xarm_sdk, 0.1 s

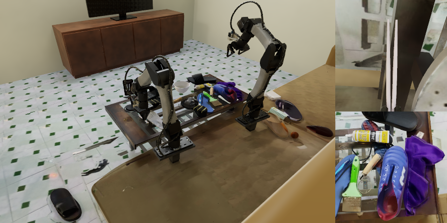R 287 -321 318, 49 2 -87, 1 -100 -1, 93. L 310 314 13, 0 0 -100, 21 -98 0, 7. Camera -754 717 826, 73 -39 -56, -47 -88 -1
right.set_servo_cartesian([287.2, -321.5, 317.5, -179.1, -29.6, 0.3])
right.set_gripper_position(850)
left.set_servo_cartesian([309.6, 313.6, 13.1, 180.0, -0.2, 12.0])
left.set_gripper_position(63)

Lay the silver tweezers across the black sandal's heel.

right.set_servo_cartesian([287.1, -321.4, 317.5, -179.1, -29.6, 0.3])
left.set_servo_cartesian([308.6, 313.7, 28.0, 180.0, 0.2, 12.0])
left.set_gripper_position(0)
